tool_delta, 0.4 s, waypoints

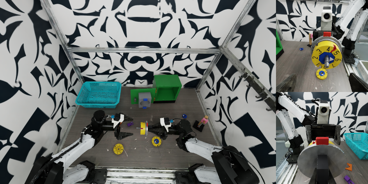R 75 637 268, -100 -4 2, 2 3 100, 14. L -32 629 278, 100 7 0, 0 -4 -100, 89. Camera 873, 1 76 65, 100 -1 0

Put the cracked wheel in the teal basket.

R504500500501500498486 L507510524499501504501
